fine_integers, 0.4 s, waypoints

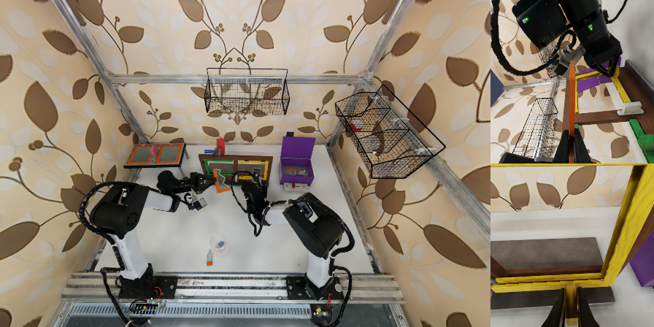R 421 -104 83, 94 -8 -34, -8 -100 1, 11. L 366 83 166, 18 -98 4, 19 0 -98, 4. Camera -55 -54 801, 63 0 -78, 0 -100 0
42102,-10417,8275,25266,-861,17685,1071,36598,8289,16608,46,20170,-20568,396

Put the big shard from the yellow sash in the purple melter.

43272,-10190,7514,24911,-486,18745,3788,36589,8291,16662,35,20161,-20590,0
